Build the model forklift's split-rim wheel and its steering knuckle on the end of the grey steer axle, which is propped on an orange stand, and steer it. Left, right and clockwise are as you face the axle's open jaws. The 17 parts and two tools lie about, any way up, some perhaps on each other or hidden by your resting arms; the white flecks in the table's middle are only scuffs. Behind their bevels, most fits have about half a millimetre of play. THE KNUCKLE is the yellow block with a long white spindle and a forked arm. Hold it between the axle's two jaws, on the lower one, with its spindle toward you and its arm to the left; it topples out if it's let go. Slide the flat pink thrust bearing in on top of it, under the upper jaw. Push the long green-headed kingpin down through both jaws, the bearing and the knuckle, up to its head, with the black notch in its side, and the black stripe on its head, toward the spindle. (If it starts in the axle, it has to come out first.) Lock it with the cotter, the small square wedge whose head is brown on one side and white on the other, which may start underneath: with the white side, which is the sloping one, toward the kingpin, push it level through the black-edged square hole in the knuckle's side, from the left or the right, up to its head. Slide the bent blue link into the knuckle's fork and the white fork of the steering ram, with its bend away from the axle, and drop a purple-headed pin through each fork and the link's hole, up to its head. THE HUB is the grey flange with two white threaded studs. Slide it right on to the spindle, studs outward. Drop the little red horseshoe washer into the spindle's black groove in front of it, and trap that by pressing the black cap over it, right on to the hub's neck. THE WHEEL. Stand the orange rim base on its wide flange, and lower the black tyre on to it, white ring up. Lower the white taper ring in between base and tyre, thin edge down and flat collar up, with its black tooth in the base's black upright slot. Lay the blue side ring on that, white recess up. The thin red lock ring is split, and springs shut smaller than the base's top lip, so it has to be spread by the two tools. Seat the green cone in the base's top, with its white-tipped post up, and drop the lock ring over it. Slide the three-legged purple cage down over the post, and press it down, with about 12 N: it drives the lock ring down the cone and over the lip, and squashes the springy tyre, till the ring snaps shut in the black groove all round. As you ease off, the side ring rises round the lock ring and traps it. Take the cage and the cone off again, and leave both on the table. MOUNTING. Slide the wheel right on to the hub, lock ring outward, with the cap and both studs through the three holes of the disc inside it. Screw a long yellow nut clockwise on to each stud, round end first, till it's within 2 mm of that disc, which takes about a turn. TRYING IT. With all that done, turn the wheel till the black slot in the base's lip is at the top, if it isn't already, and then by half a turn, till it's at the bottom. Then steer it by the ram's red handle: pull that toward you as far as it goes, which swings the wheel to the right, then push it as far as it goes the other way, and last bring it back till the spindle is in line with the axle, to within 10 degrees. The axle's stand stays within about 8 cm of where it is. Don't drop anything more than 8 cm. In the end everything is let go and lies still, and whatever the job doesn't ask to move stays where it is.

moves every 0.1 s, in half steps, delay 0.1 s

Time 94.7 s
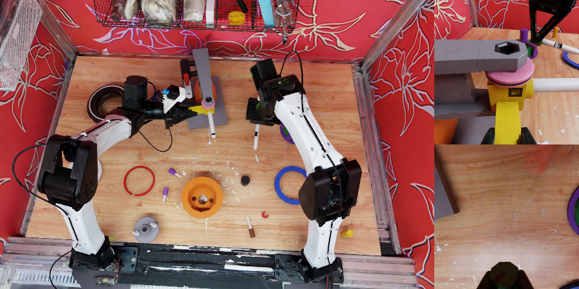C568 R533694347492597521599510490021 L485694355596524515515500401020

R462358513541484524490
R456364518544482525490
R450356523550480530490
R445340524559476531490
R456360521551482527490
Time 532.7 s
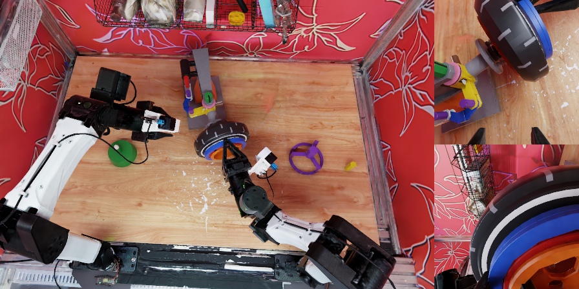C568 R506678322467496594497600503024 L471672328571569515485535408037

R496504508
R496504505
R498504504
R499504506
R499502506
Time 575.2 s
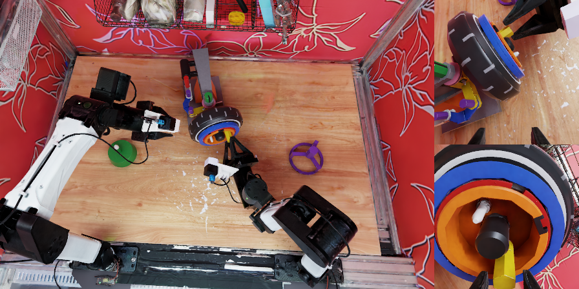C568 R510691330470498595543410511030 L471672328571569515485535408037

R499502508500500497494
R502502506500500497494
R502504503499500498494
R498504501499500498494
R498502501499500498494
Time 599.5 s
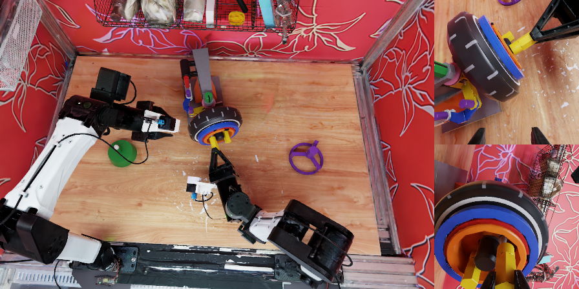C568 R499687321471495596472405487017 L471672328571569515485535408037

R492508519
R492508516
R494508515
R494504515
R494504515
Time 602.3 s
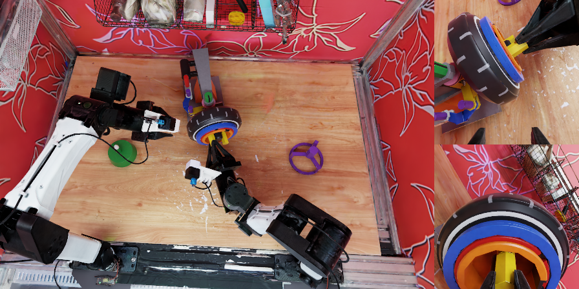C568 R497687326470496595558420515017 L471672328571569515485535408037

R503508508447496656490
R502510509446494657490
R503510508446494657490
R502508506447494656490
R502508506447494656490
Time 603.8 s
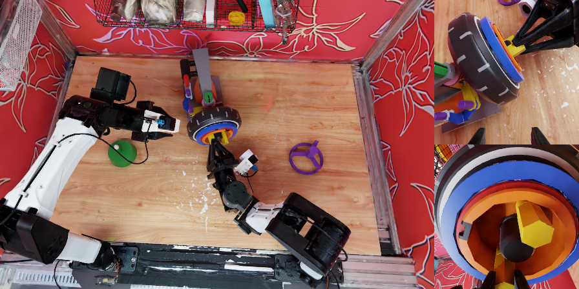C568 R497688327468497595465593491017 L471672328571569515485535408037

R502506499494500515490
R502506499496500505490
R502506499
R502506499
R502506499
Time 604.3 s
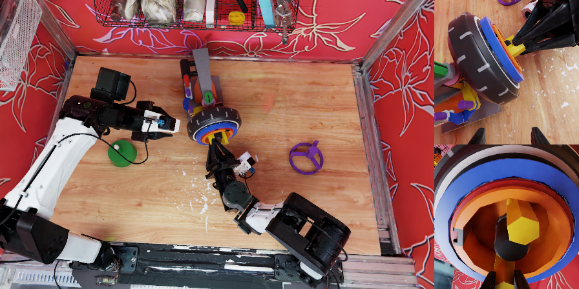C568 R497688327468497595455588488017 L471672328571569515485535408037

R502506499
R502506499
R502506499
R502506499
R502506499
R502506499499500498521
R502506499499500498521
R502506499499500498517
hold
R500492497
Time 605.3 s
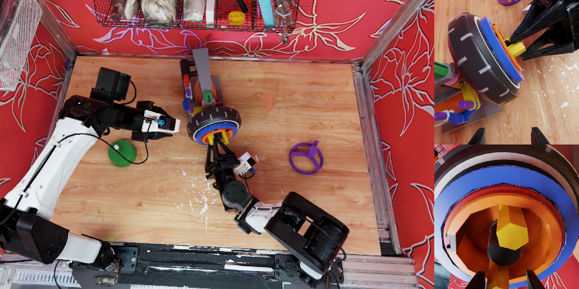C568 R497690327468499595456589486037 L471672328571569515485535408037

R500492497
R501492492
R502492486
R501492482
R502486486519502458500
R500480490533502415500
R500478493545504378500
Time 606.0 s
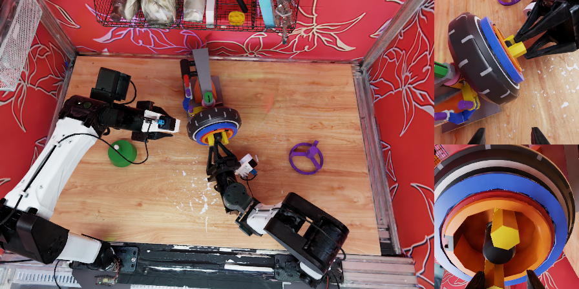C568 R498692326468501595466593488037 L471672328571569515485535408037

R500478493550504361500
R498478494553504352500
R498478494555504348500
R499478496557504344500
R499478496557504344500
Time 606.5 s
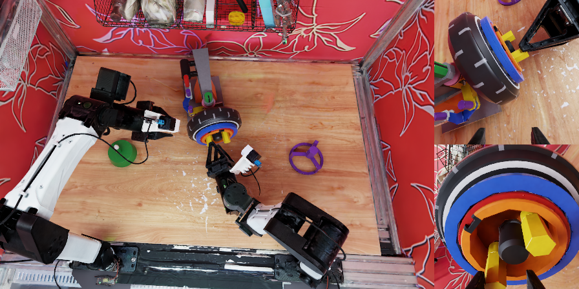C568 R498692326469502595548586514037 L471672328571569515485535408037

R499478496557504341500
R501478494557504341500
R501478494559504342500
R501478494557504344500
R499476496557504344500
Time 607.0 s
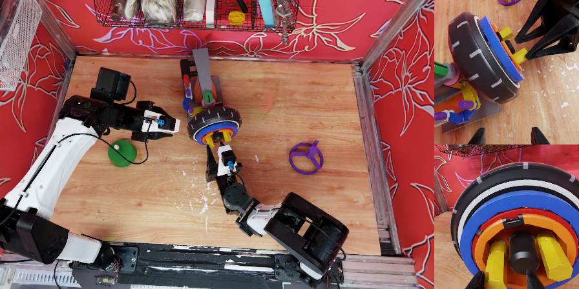C568 R499691326470502595595501530037 L471672328571569515485535408037

R499476496557506344500
R499476496557504344500
R499476496557504344500
R500476497558504345500
R500474497558504345500
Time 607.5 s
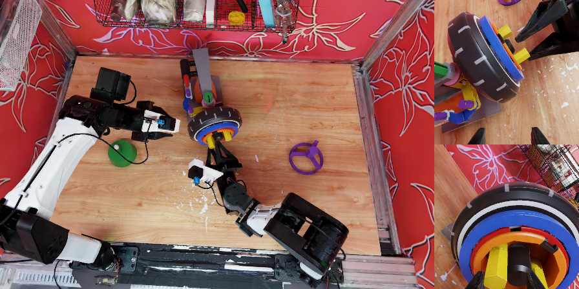C568 R498691325470501596550415516037 L471672328571569515485535408037

R500474497558504345500
R500474497558506345500
R500474497543504392500
R500474497529504435500
R500474497517502472500
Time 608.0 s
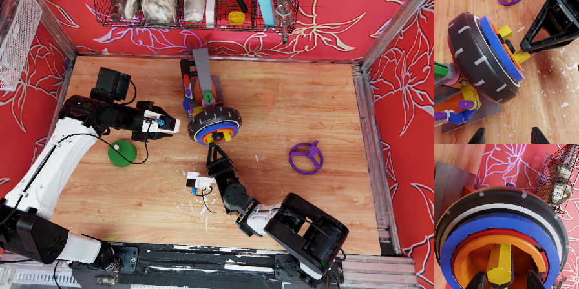C568 R498691325470500595465407489037 L471672328571569515485535408037

R500474497510502490500
R500474497507502500500
R500474497506500505500
R500476497505500506500
R500480497503500508500
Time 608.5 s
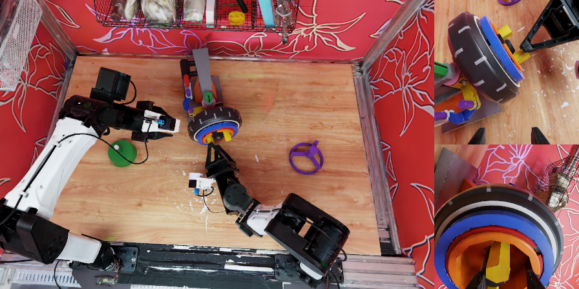C568 R498690325470499595455412485037 L471672328571569515485535408037

R500486497502500506500
R500492500
R500494500
hold
hold
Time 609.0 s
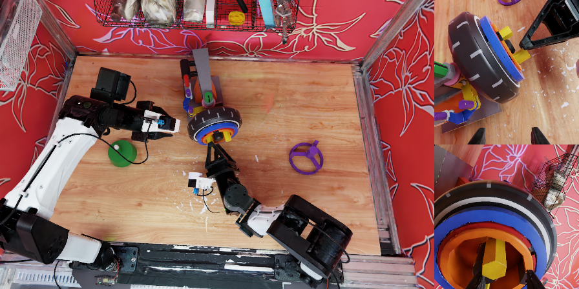C568 R498688325470497595456412484037 L471672328571569515485535408037

hold
hold
hold
R501500492
R504502482500502503500
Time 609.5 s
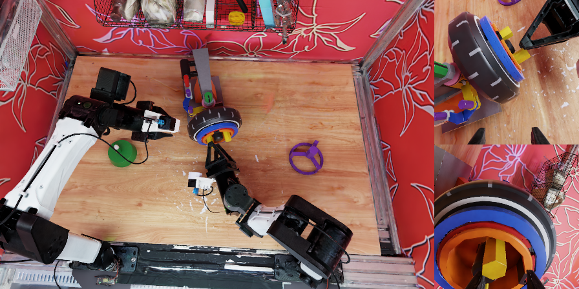C568 R498688325470497595457411484037 L471672328571569515485535408037

R503510480499502508505
R501518482497504512505
R500528493495506514500
R496540498492508513500
R497546502492506506500
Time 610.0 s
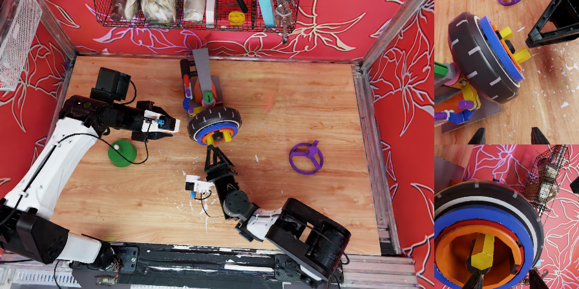C568 R497687321471493596465408483041 L471672328571569515485535408037

R497536510494506502500
R498522517497504502500
R495520519
R494522522
R493524523496502495500
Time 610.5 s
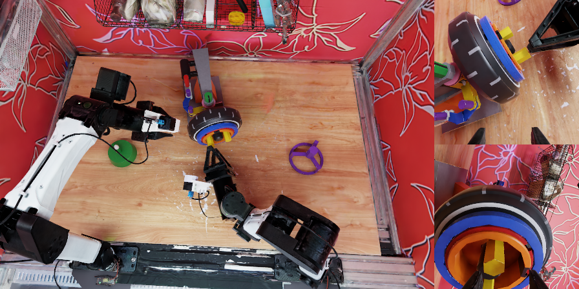C568 R497689322473493596469406485041 L471672328571569515485535408037

R495524524495502494500
R495528519495502494500
R495530514494500492500
R494532512494500492500
R496532511494500492500
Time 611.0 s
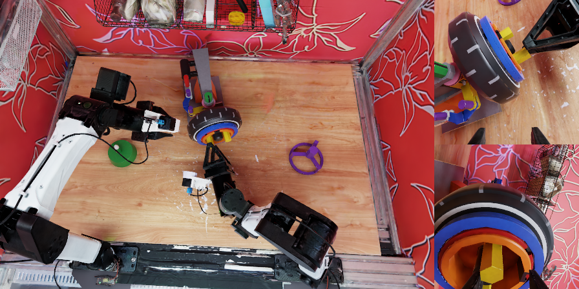C568 R496688324475492596470406485041 L471672328571569515485535408037

R494532509493500490500
R494532509493500490500
R496528508494500492500
R498520504495498494500
R498512501
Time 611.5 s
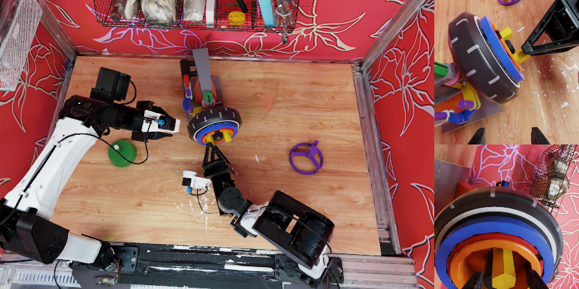C568 R496691325475495597468406487041 L471672328571569515485535408037

hold
hold
hold
hold
hold
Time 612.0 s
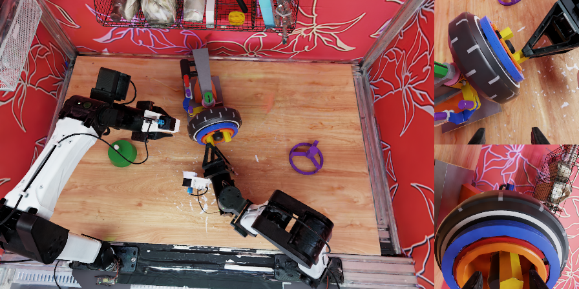C568 R496692325474496597467407488041 L471672328571569515485535408037

R500496500
R498494501
R498494501500500500460
R498492501501500502460
R501492502501502502481
R501492502501502502484
R501492502501502502484
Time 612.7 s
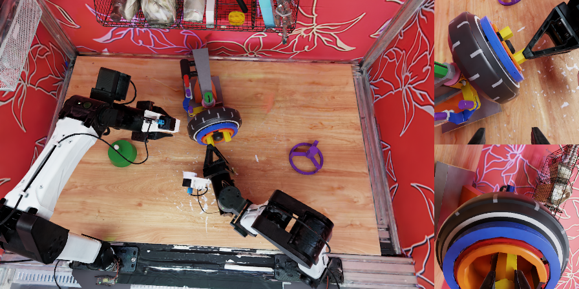C568 R495693325474497596466407488017 L471672328571569515485535408037

R501492502501502502484
R501492504
R499492506
R499492506489500546490
R499492506478498590490
R499492506467496625490
R501494504462494645490
R501494504459494654490
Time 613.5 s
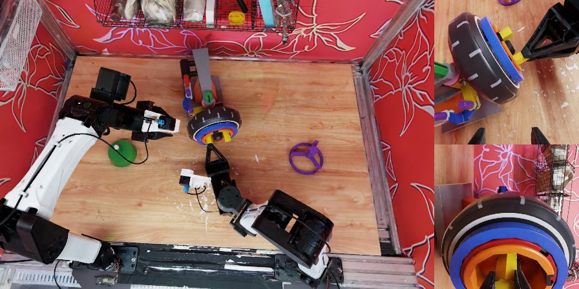C568 R495692325474497596503400498017 L471672328571569515485535408037

R501496504458494660490
R504496505455494662490
R502496503456494664490
R502498503456494664490
R504498502455494662490
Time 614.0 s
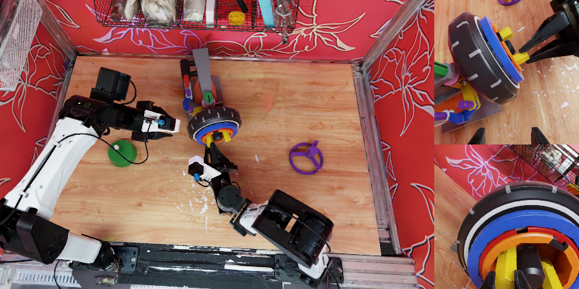C568 R495692326474498597581446521017 L471672328571569515485535408037

R504498502455494662490
R504500502455494662490
R503500500455494662490
R503500500455494662490
R503502500455494662490
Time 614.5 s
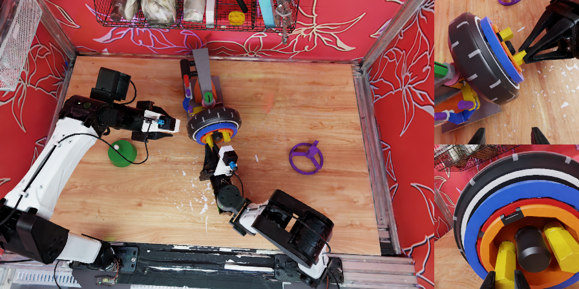C568 R495692326473499596587542525017 L471672328571569515485535408037

R504504499454494661490
R504506499454492661490
R504508499454492658490
R504510499453492656490
R502512499453490656490
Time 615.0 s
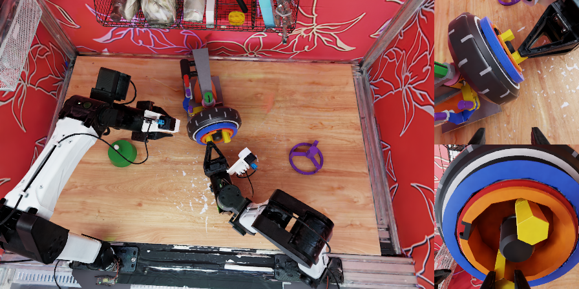C568 R495691326473496596510599507017 L471672328571569515485535408037

R500514497465492612490
R500514497478494567490
R499512496487496530490
R498512497491498512490
R498514497494498502490
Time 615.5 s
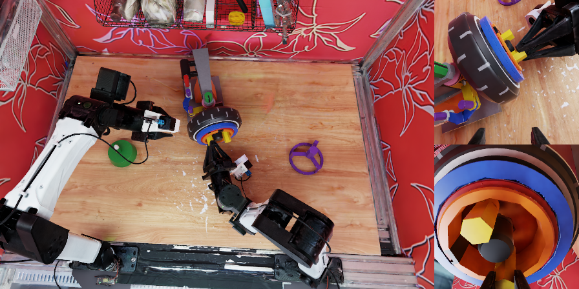C568 R495691327473495596453588491017 L471672328571569515485535408037

R498512497
R500510497
R500510497498498494490
R500508497498498494490
R500508497
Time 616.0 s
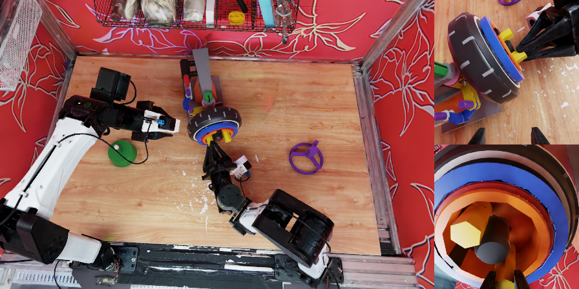C568 R495692327473496596452587490017 L471672328571569515485535408037

R500506497
R500506497
R500506497
R500504497
R502504499
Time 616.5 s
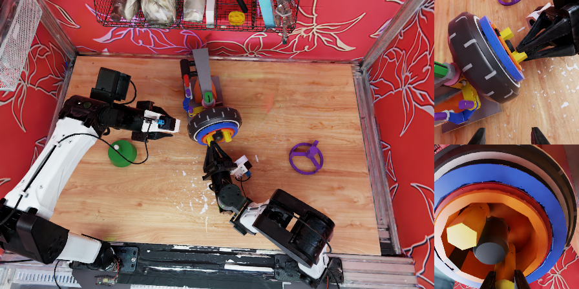C568 R496692327472497596452587489017 L471672328571569515485535408037

R500504500
R500504500
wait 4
R500502500500500500518
R500502500500500500518
R500502500500502500515
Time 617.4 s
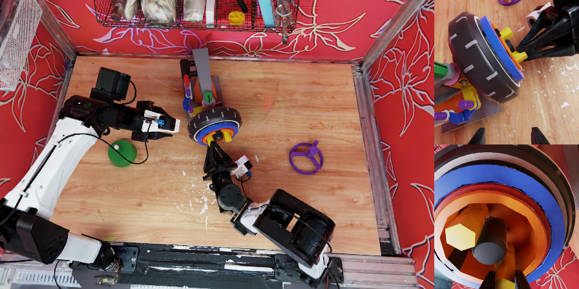C568 R496693326472498596454588488026 L471672328571569515485535408037

R498490501504502505500
R498484501505502506500
R498484501505500506500
R498484501516502468500
R498486501527504429500
R498488501534504396500
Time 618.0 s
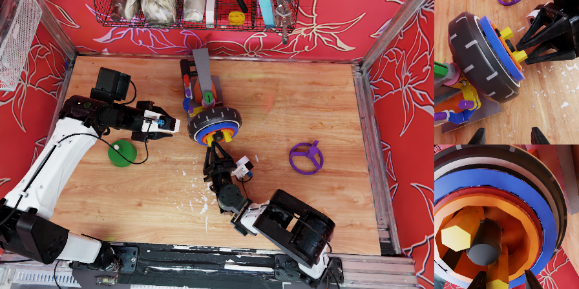C568 R496694326472499596462592490034 L471672328571569515485535408037

R498492504538506378500
R498496504538506368500
R498496504540506364500
R500496503529506400500
R500496503518504438500
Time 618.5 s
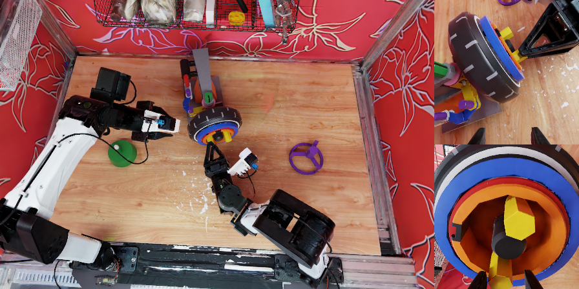C568 R496693326472499596532594510034 L471672328571569515485535408037

R500498503510502470500
R498496504506502485500
R498496504502502493500
R500496503
hold
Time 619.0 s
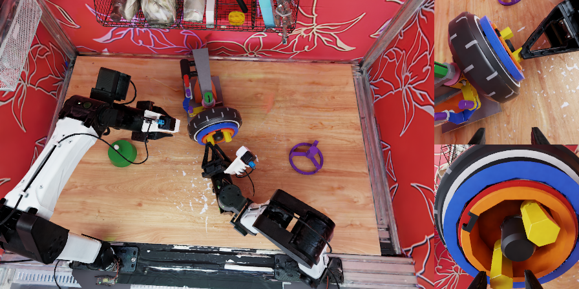C568 R496693326473499596550585515034 L471672328571569515485535408037

hold
hold
R500502500500500500495
R500502500500500500495
R500502500500500500494
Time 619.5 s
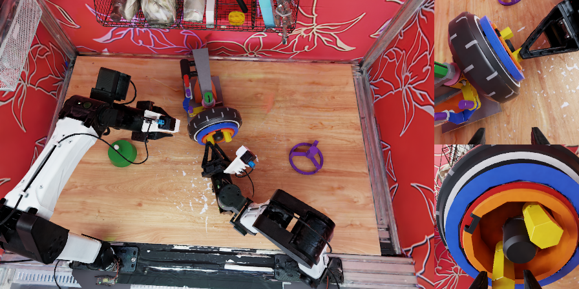C568 R496692326473499596550585515031 L471672328571569515485535408037

R500502500500500500494
R500502500500500500494
R500502500500500500494
R500502500500500500494
R500500500501500502494
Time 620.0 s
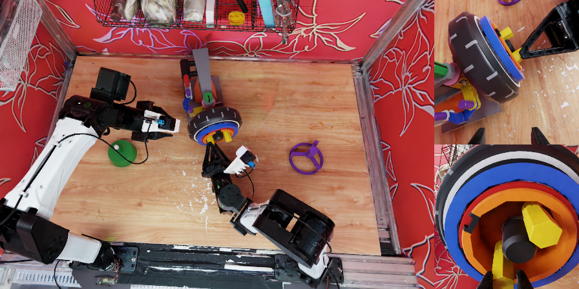C568 R496693326473499596550585515020 L471672328571569515485535408037

R500500500500500500494
R500500500500500500494
R500500500500500500495
R500500500500500500495
R500500500487498545507
R500500500473496591500
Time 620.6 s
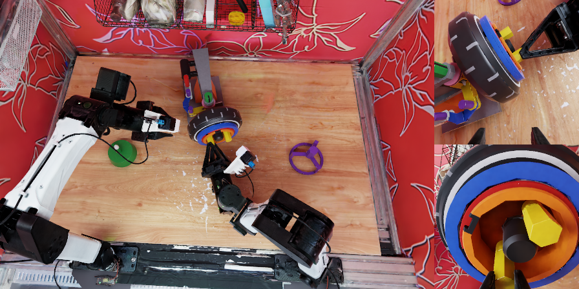C568 R496693326473498596549586515017 L471672328571569515485535408037

R500500500476496584500
R500502500484496558500
R500506500490498530500
R500508500492498516500
R500510500493498508500
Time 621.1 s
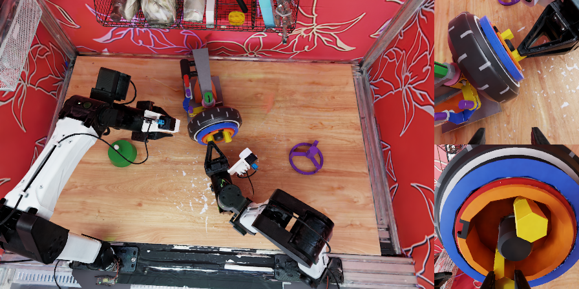C568 R496691327473496596515598508017 L471672328571569515485535408037

R500512500495498504500
R500512500
R502512499
R500512500
R502512499
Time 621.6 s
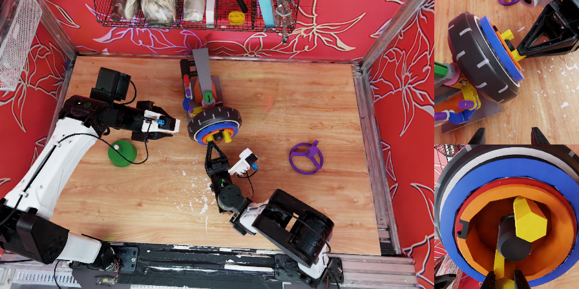C568 R496691327473496596511599507017 L471672328571569515485535408037

R500512500496500495500
R499512498496500495500
R499512498496500495500
R502510499
R502508499
R502508499
R502508499
R502508499
R503508500
R502508499
R502508499
R502508499
R502508499
R502508499
R500504500499500498490
R500500500
R500500500500500500525
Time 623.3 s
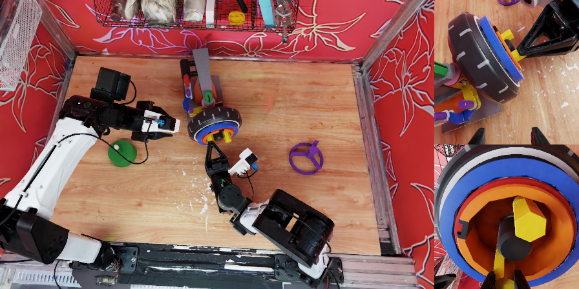C568 R496691327473496596511599507017 L471672328571569515485535408037

R500500500500500500525
R500494500502500503518
R497472502508500511500
R495456504513500518500
R494444505516500521500
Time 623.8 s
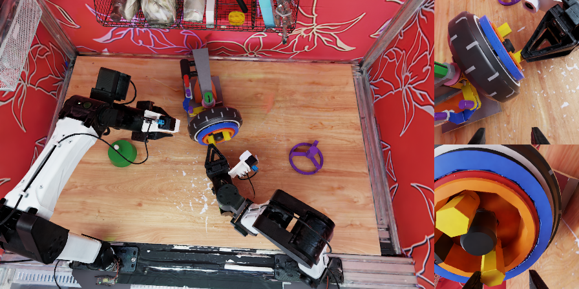C568 R497699326473507596521598499041 L471672328571569515485535408037

R496444495517500522500
R498444487517500522500
R500448480516500521500
R503454478515500519500
R509454478513500518500
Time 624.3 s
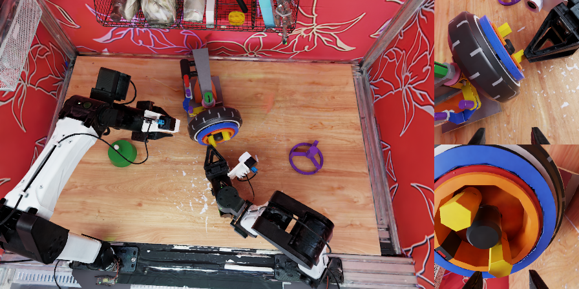C568 R496698324472505596519598500041 L471672328571569515485535408037

R508450481513502518500
R508448481515502519500
R505444484515502519500
R506440488516502521500
R505440494516502521500
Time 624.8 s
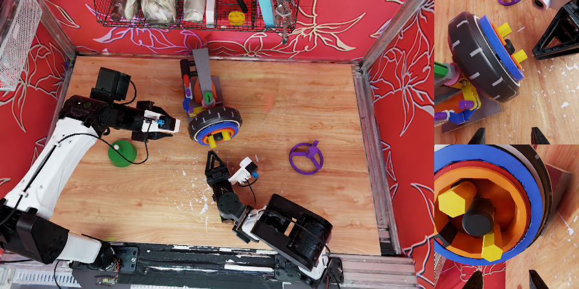C568 R497700321472506596521598500041 L471672328571569515485535408037

R505438496516502521500
R503440498516502521500
R503440498515500519500
R503442498515500519500
R503446498513500518500
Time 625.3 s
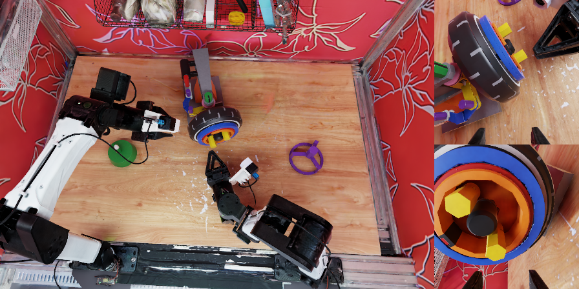C568 R497698320472504596518598501041 L471672328571569515485535408037

R502460499511500514500
R502478499506500508500
R502490499
hold
hold
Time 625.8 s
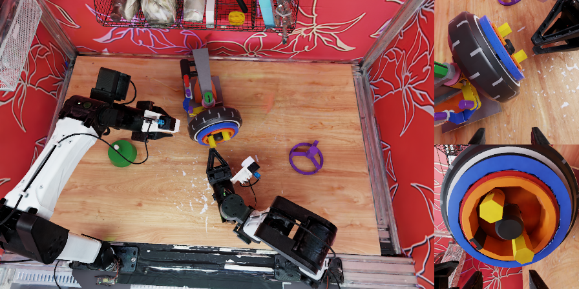C568 R497692320472497596511599506041 L471672328571569515485535408037

hold
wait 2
R506502505505500484506
R514502509509502468506
R521502511513502455500
R524500515515500451500
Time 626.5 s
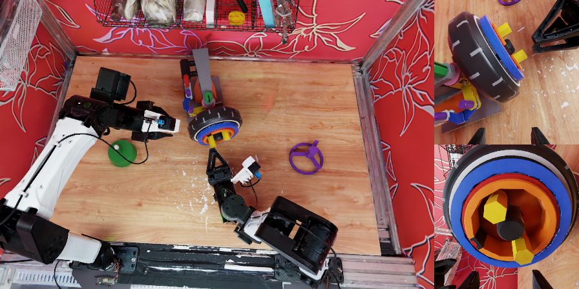C568 R498692320472498596520598508046 L471672328571569515485535408037

R522498516516498448500
R518498514516498448500
R509496508513496460500
R504498509511496464500
R506498511510496467500
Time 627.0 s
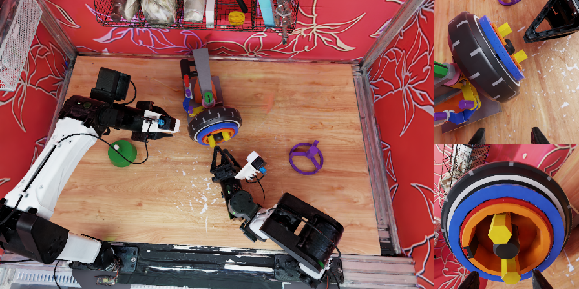C568 R503693323473498596547587515046 L471672328571569515485535408037

R506498511509498473500
R502500513507498480500
R498500514505498486500
R496498518504498489500
R495498516502498493500
